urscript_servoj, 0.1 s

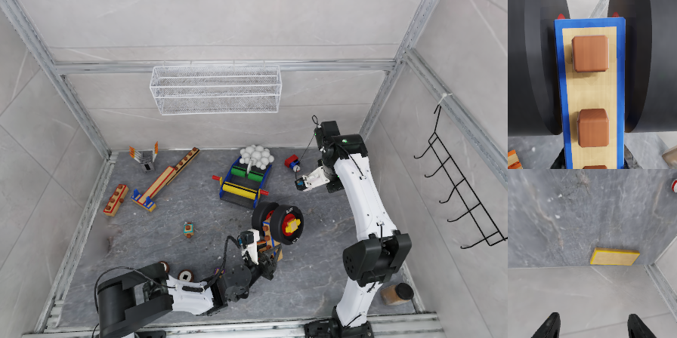R joints 6 108 118 -86 21 -96, 393 -321 244, 26 -32 -91, 96 21 20, 52. L joints -71 109 42 57 -25 -40, 230 -123 131, 70 -70 -14, -51 -63 59, 31. Camera -67 -30 912, 61 -4 -79, -5 -100 2
servoj([0.1122, 1.8807, 2.0677, -1.5029, 0.3597, -1.6830]) # right
rq_move(108) # right
servoj([-1.2333, 1.8966, 0.7343, 1.0009, -0.4413, -0.6937]) # left
rq_move(167) # left

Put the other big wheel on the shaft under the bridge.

servoj([0.1057, 1.8807, 2.0868, -1.5215, 0.3668, -1.6809]) # right
rq_move(105) # right
servoj([-1.2081, 1.8496, 0.8072, 0.9129, -0.2544, -0.5073]) # left
rq_move(255) # left
